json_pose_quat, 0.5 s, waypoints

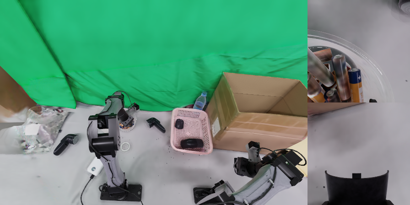R 105 -334 144, 29 -5 -96, -29 -96 -4, 53. L 359 239 56, 3 -25 -97, -63 -76 17, 22. Camera -66 78 817, 63 1 -78, 4 -100 1
{"right": {"position": [0.105, -0.334, 0.144], "rotation": [0.002, 0.978, -0.147, 0.147], "gripper": 0.053}, "left": {"position": [0.359, 0.239, 0.056], "rotation": [0.112, 0.936, -0.329, 0.057], "gripper": 0.022}}

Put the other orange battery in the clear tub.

{"right": {"position": [0.107, -0.337, 0.152], "rotation": [0.019, 0.976, -0.142, 0.167], "gripper": 0.050}, "left": {"position": [0.360, 0.236, 0.056], "rotation": [0.114, 0.935, -0.330, 0.062]}}
